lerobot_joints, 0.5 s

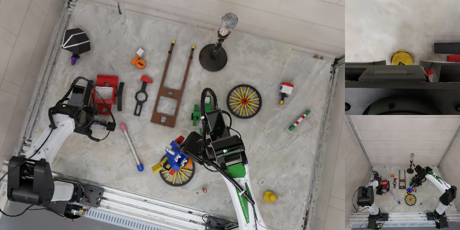R joints 30 101 101 -82 -32 47, 253 -52 227, -18 50 -84, 29 85 44, 32. L joints 4 97 54 -47 -1 93, 274 327 25, 0 1 -100, 100 1 0, 56. Camera 236 -15 1139, 13 3 -99, 24 -97 0
{"right_j1.pos": 30.1, "right_j2.pos": 101.4, "right_j3.pos": 100.5, "right_j4.pos": -82.2, "right_j5.pos": -32.2, "right_j6.pos": 47.3, "right_grip.pos": 35, "left_j1.pos": 4.3, "left_j2.pos": 97.1, "left_j3.pos": 54.1, "left_j4.pos": -46.9, "left_j5.pos": -0.9, "left_j6.pos": 92.8, "left_grip.pos": 62}

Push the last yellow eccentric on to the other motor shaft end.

{"right_j1.pos": 30.1, "right_j2.pos": 101.3, "right_j3.pos": 100.5, "right_j4.pos": -82.2, "right_j5.pos": -32.0, "right_j6.pos": 47.3, "right_grip.pos": 21, "left_j1.pos": 4.2, "left_j2.pos": 98.2, "left_j3.pos": 54.1, "left_j4.pos": -46.1, "left_j5.pos": -0.8, "left_j6.pos": 92.7, "left_grip.pos": 62}
